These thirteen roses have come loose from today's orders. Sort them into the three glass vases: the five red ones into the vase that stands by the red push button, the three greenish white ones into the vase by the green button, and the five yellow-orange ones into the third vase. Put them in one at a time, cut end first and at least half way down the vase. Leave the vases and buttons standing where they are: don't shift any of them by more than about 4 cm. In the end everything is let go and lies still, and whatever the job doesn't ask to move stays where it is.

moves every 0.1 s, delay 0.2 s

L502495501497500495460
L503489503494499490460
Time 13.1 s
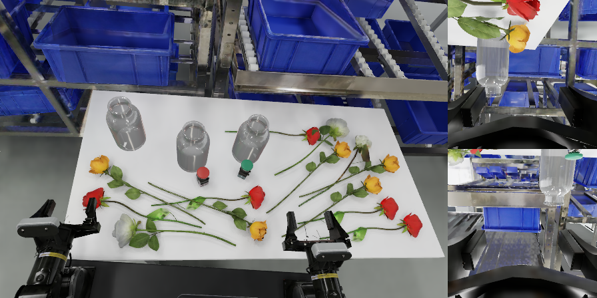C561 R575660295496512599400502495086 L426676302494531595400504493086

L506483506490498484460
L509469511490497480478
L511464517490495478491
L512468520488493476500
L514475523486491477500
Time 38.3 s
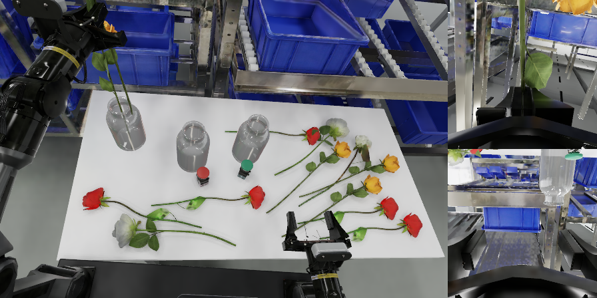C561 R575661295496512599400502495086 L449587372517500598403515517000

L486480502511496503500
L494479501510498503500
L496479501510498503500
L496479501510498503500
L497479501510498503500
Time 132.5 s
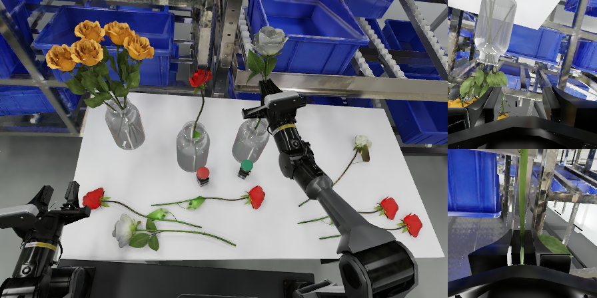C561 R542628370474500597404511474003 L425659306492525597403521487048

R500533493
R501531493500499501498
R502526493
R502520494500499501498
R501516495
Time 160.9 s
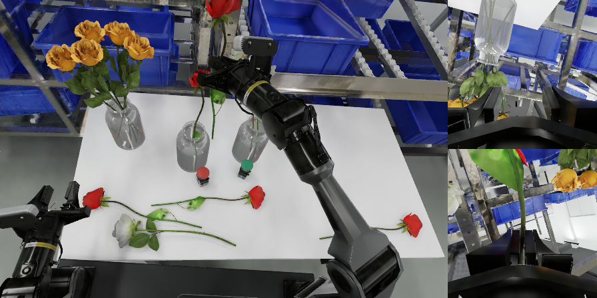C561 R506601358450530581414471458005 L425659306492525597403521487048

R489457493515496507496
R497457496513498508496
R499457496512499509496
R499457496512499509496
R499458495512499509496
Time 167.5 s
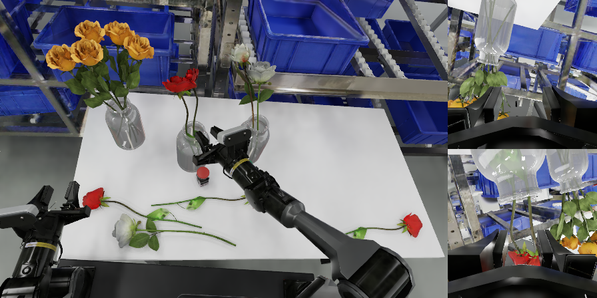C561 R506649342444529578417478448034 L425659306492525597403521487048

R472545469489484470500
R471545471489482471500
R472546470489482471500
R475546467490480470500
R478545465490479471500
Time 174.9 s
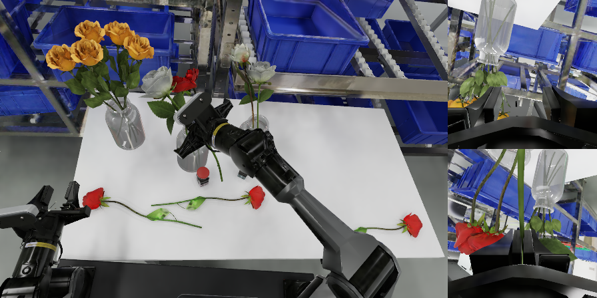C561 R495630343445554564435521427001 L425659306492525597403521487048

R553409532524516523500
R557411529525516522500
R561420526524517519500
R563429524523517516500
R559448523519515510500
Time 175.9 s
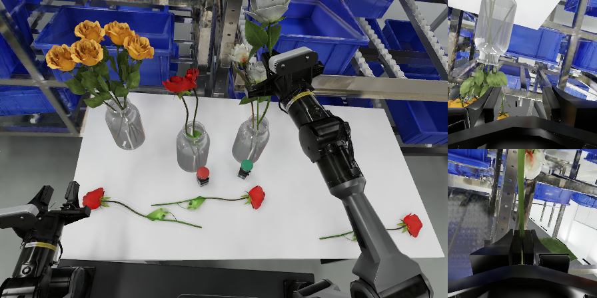C561 R537599364470514594407520468001 L425659306492525597403521487048

R505474503510501504500
R503473502510501504500
R503473502510501505500
R502474502510500504500
R501477501509500504500
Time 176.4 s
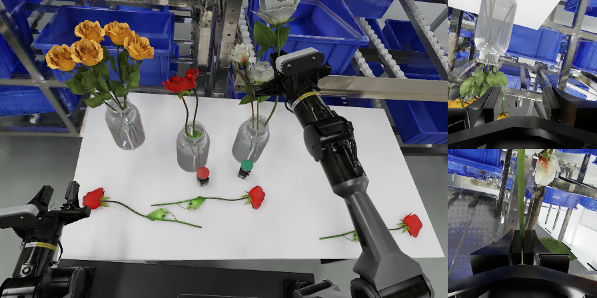C561 R541599365474514595407522471001 L425659306492525597403521487048

R501482501506500503500
R500488501504500502500
R500494501
hold
R500502501
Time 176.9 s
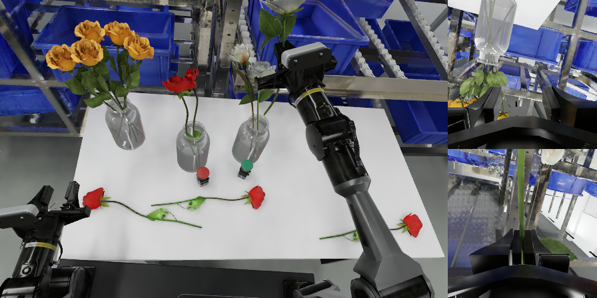C561 R542593366473505596406521473001 L425659306492525597403521487048

R500503501
R500503501
R500502501
R500502501
hold
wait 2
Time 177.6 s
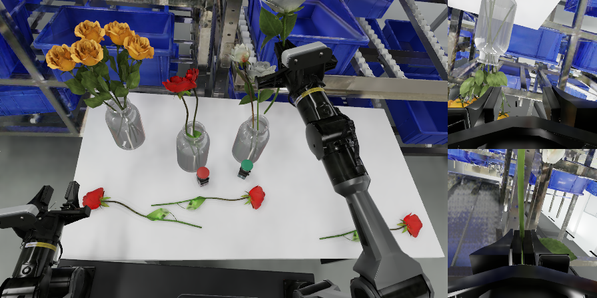C561 R542593366473505596406521473001 L425659306492525597403521487048

hold
R499509500
R497517501
R498526501
R499528500500500501500
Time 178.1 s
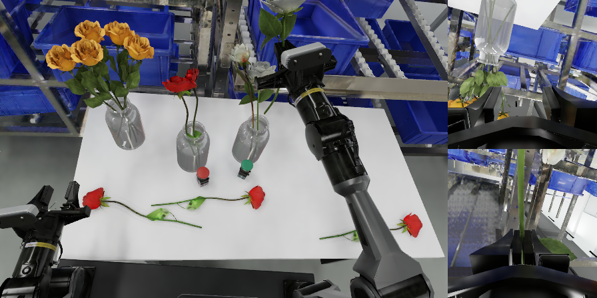C561 R542594366473505596406521473001 L425659306492525597403521487048

R499529499
R498528499
R496530500501500500500
R493532500
R490537500500498500500
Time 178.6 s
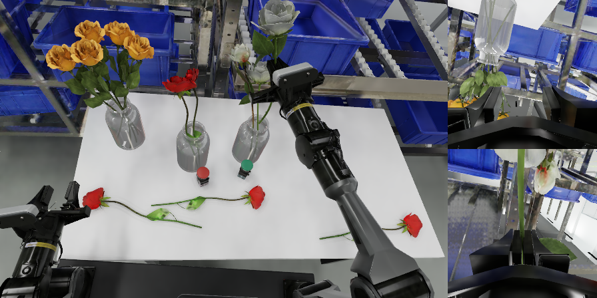C561 R542607367473506596406520472001 L425659306492525597403521487048

R488542501
R490536500500497499500
R492536499
R493537498
R494533498
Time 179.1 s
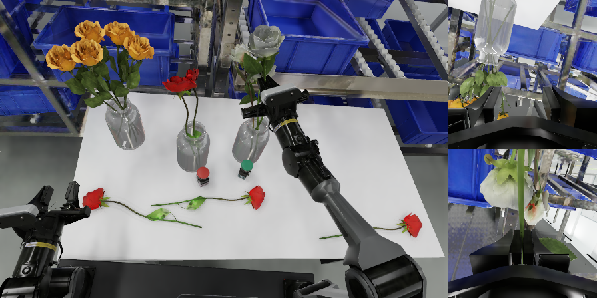C561 R539623368472506596407521471001 L425659306492525597403521487048

R496536498500499499500
R498535497
R499532496
R500528497
R501522497501499499500
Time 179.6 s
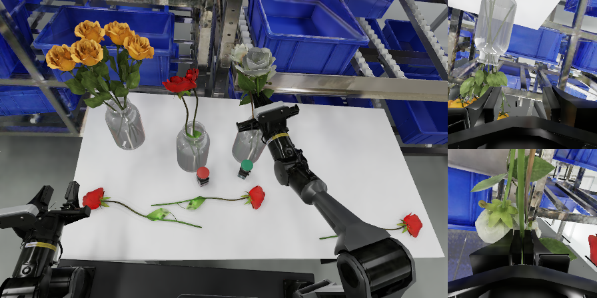C561 R539638367472507596407522471001 L425659306492525597403521487048

R502517498
R502514498
R501510498
R501508498500500500500
R502508498
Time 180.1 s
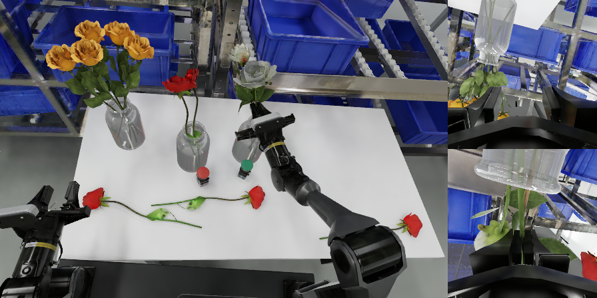C561 R540647367472507596407523471001 L425659306492525597403521487048

R502508497
R502509497
R502509498
R501506498
R500503498500500500540
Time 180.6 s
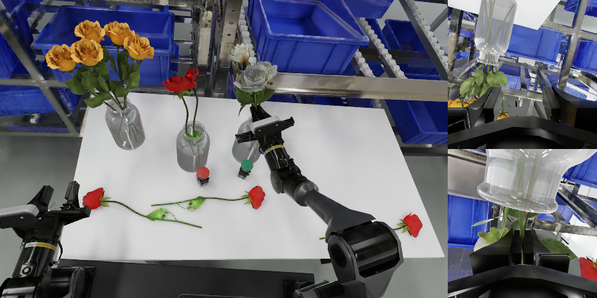C561 R541650367472507596407523471001 L425659306492525597403521487048

R500501497500500500540
R500501497500500500535
R499501497500500500515
R499501497
R499501498
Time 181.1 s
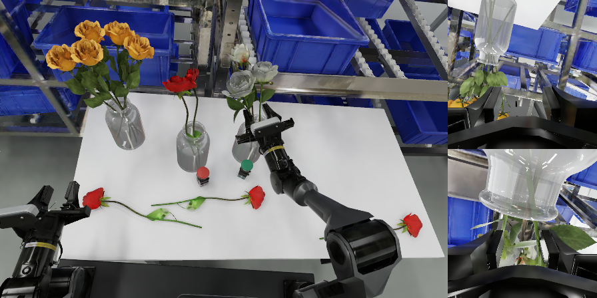C561 R541651367472507596407524472046 L425659306492525597403521487048

R498500498
R499499499
hold
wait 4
R504498485
R509497471
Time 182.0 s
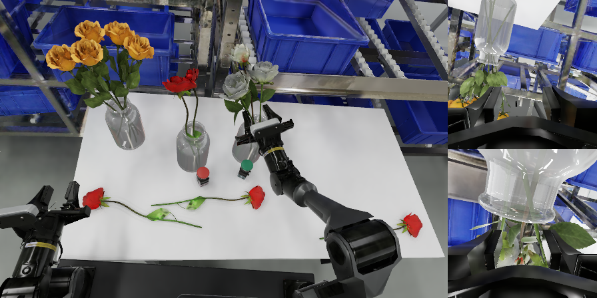C561 R541652367472507596407523472048 L425659306492525597403521487048

R520497457498501500500
R529496450496503501500
R548504471490510504500
R565515496483517507500
R573526515479522510483
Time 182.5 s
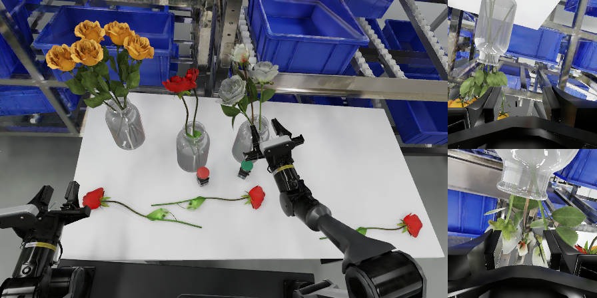C561 R548649352474508596406522473048 L425659306492525597403521487048

R574532521477523511483
R573532521477523512491
R573536519477523513500
R572540512476523514500
R572542507477523514500
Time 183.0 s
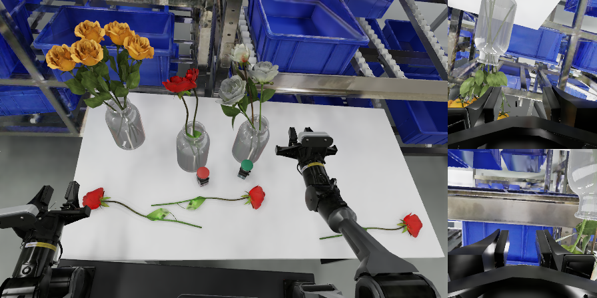C561 R577656355501530596400505500031 L425659306492525597403521487048

R570541500478523515500
R569540495478523515500
R567539488479523516500
R565539482479524516500
R562539476479524517500
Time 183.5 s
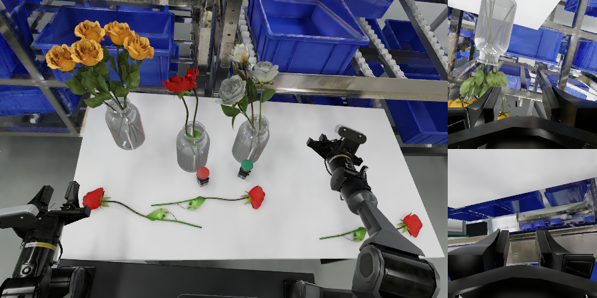C561 R607669355522556580406489533031 L425659306492525597403521487048

R560538470479525516500
R557536464480524516500
R554535460480524517500
R549534455480524518500
R545533452481524519500
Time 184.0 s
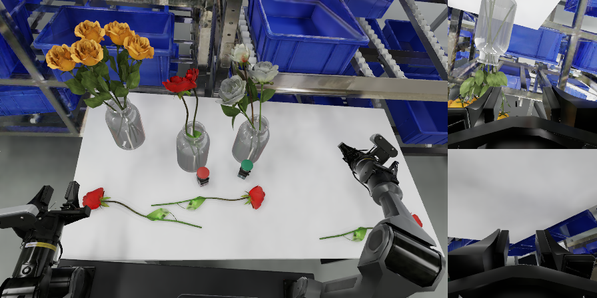C561 R632680345531577556427481566031 L425659306492525597403521487048

R539531447481525520500
R535530444482525520500
R529528440482526521500
R525526438482526521500
R518523438482524522500
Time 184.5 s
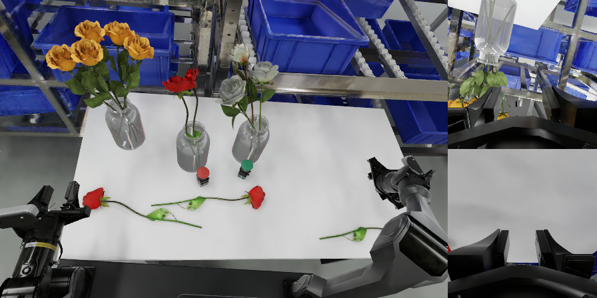C561 R651689327527591531459482589031 L425659306492525597403521487048

R513521439483523522500
R506518443484520520500
R501516447485518519500
R495513454487515518500
R492510459488513517500
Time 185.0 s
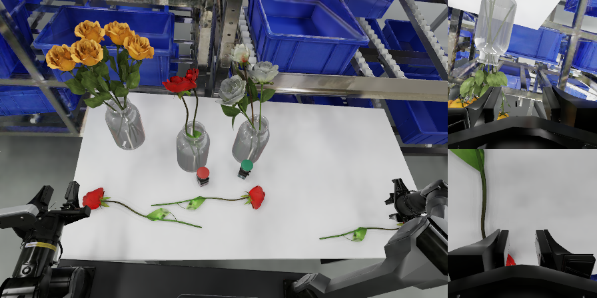C561 R662695308514598511493490599031 L425659306492525597403521487048

R488508469490508514500
R485506478492504512500
R484506483493501510500
R484506484493501510500
R483506484493501510500
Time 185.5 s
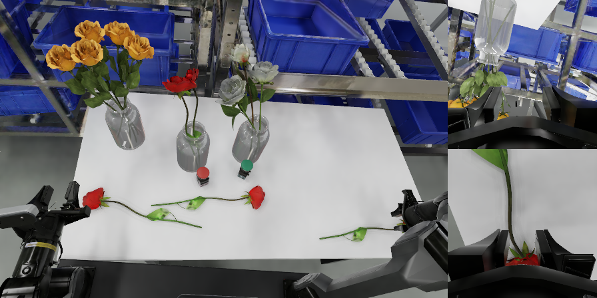C561 R664697300507600505507494600031 L425659306492525597403521487048

R483505484493501509500
R484504486494500508500
R487503489495500507500
R490503492496500506500
R493502494497500504500
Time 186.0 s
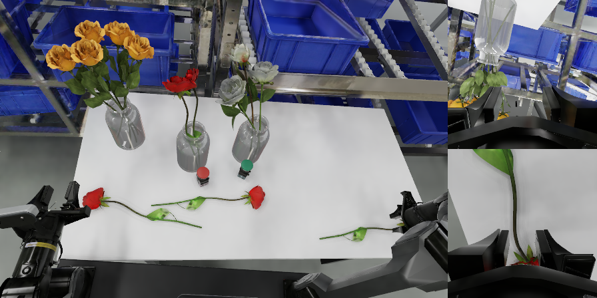C561 R662697298503600503508497600031 L425659306492525597403521487048

R496501497
hold
hold
hold
R500509500
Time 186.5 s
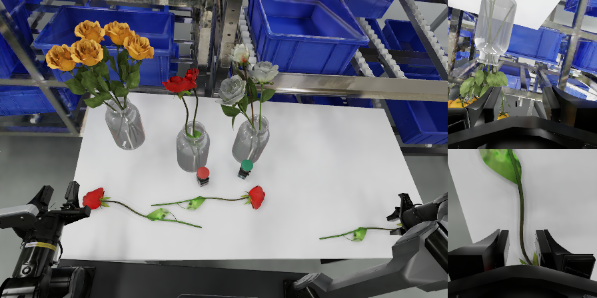C561 R660698296499600500508500600031 L425659306492525597403521487048

R501517501
R500516501
R501518501
R502517501
R502517501
R502516500
R501513500
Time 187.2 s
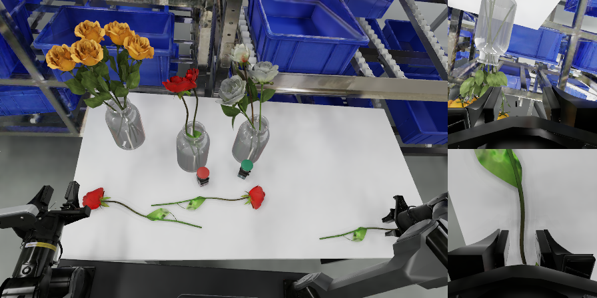C561 R660704296498600500508501600031 L425659306492525597403521487048

R501512500
R501510500
R501510500
R501511500
R501509499
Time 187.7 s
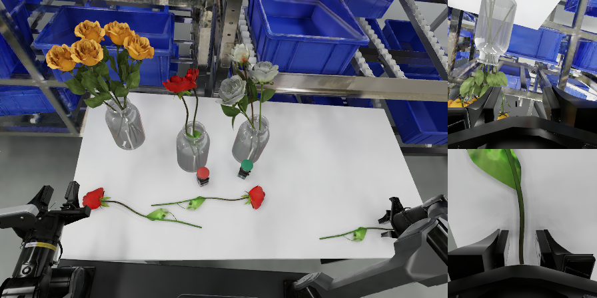C561 R660708296498600500508501600031 L425659306492525597403521487048

R501506499
R501504499
R501504499500500499469
R501504499500500499469
R500504499500500499485
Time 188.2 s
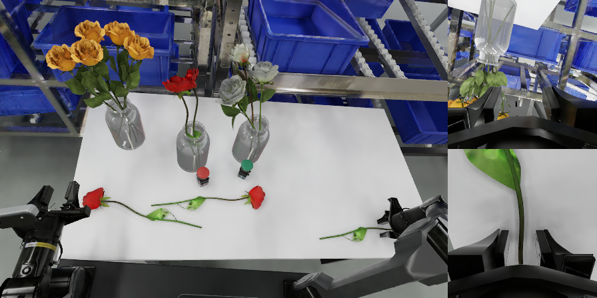C561 R660710297498600500508500600023 L425659306492525597403521487048

R500504498
R500503498
R499503498
R500504498
R500504498
R500503499
R499503499
R500503498
R500503498
R499504498
R499504499
R499487499
R499471500
R495452513502496497496
R493437527505492493496
R487434545509487488496
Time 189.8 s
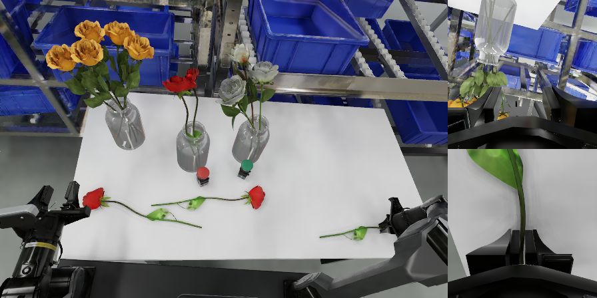C561 R660707296498600500508500600005 L425659306492525597403521487048

R480438557512483486496
R473443564514481485496
R469446566515480485496
R465447566517480485496
R463446566519479485496
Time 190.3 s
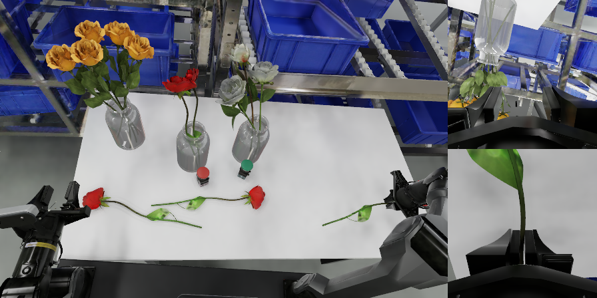C561 R653685314511599510488491599005 L425659306492525597403521487048

R458445564521479486496
R455444562521480486496
R450443558522480487496
R447443555523480488496
R443441550524480489496
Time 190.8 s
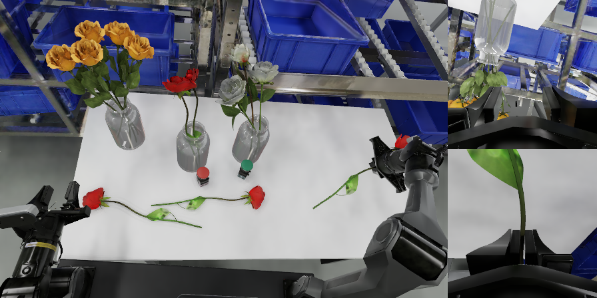C561 R636669337520592533458478588005 L425659306492525597403521487048

R440441546525481490496
R437441541525481491496
R435440537525481492496
R433438531526481493496
R431436527527481494496
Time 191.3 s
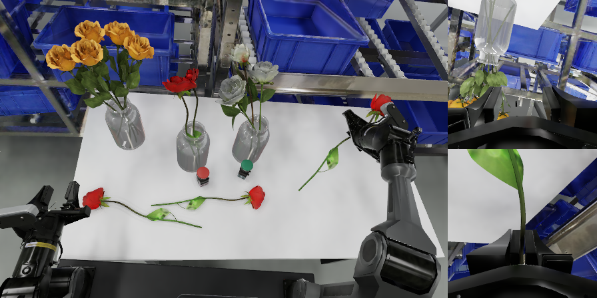C561 R612653354518580558434467567005 L425659306492525597403521487048

R429435522527481495496
R428433518528481496496
R427432512528481497496
R427431507529481498496
R428430502530481499496
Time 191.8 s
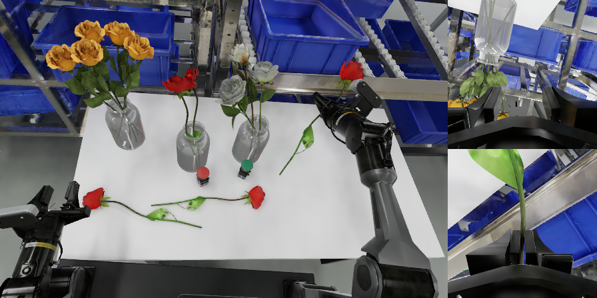C561 R584636361504563577417459538005 L425659306492525597403521487048

R428428498531481500496
R429427493533481500496
R429425490534481501496
R430424485535481502496
R430424481536481503496
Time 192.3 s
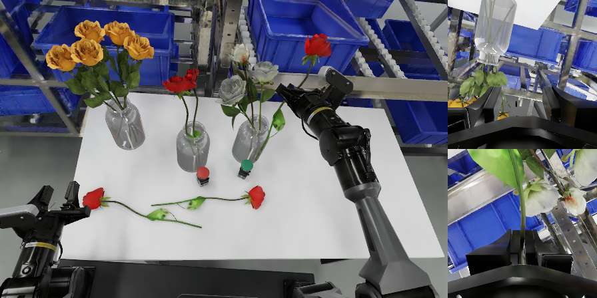C561 R555619360483541590410456504005 L425659306492525597403521487048

R432428476535481504496
R434431472534481505496
R440441470530483506496
R445448470527484507496
R455457473523487507496
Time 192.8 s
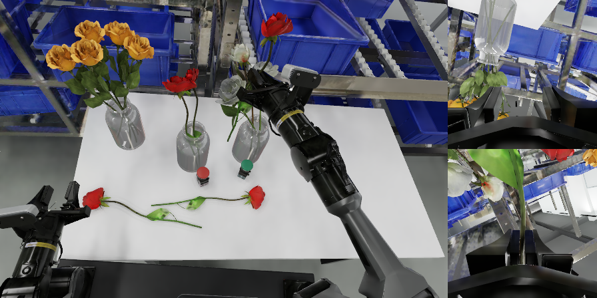C561 R527603354459513590414462467005 L425659306492525597403521487048

R462462477520490508496
R478467485515494508496
R489470493512497508496
R497472497510499508496
R498473498510499507496
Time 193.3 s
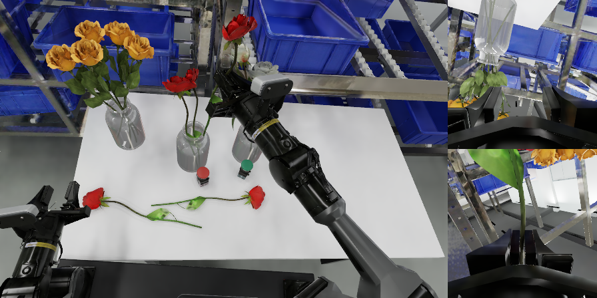C561 R511597346445500584421469448005 L425659306492525597403521487048

R498473498510500507496
R498473498510500507496
R499474498509500506496
R500478498507500506496
R500483498506500504496
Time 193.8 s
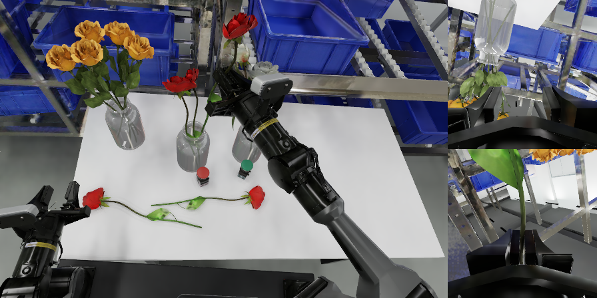C561 R510596346445496583421469447005 L425659306492525597403521487048

R500490498504500503496
R500495499
hold
hold
hold
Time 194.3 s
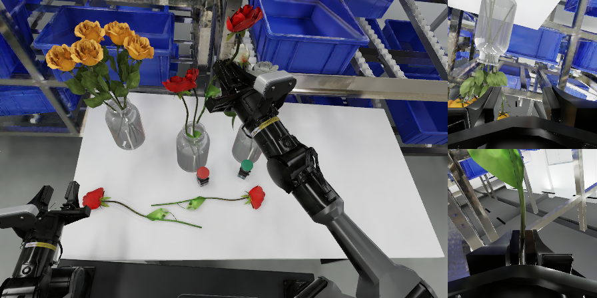C561 R510590346445488583423469445005 L425659306492525597403521487048

R497510503
R495520506
R494529507500500499496
R493536507
R495537505
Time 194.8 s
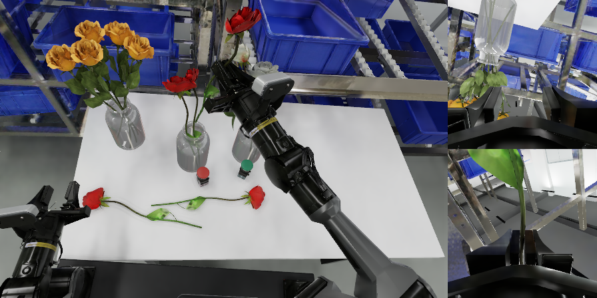C561 R509593347445487583423469444005 L425659306492525597403521487048

R496535503499499499496
R494535505498498498496
R491535508497498497496
R489538510495499497496
R489542511494499497496
